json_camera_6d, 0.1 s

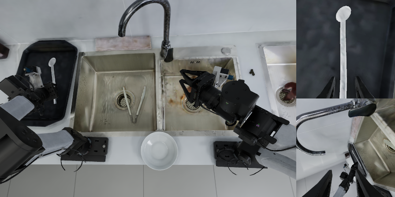R 114 -68 535, -62 -58 53, 8 63 78, 42. L -435 -50 750, -10 -36 93, 97 -25 1, 35. Camera 710, -6 -29 -96
{"right": {"position": [0.114, -0.068, 0.535], "rotation": [0.784, -0.520, 0.339, 0.080, 0.626, 0.776], "gripper": 0.042}, "left": {"position": [-0.435, -0.050, 0.750], "rotation": [-0.232, -0.900, -0.368, 0.968, -0.252, 0.006], "gripper": 0.035}}

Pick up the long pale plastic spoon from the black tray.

{"right": {"position": [0.114, -0.071, 0.530], "rotation": [0.785, -0.520, 0.335, 0.069, 0.612, 0.788], "gripper": 0.041}, "left": {"position": [-0.436, -0.049, 0.753], "rotation": [-0.232, -0.900, -0.368, 0.968, -0.251, 0.006], "gripper": 0.034}}
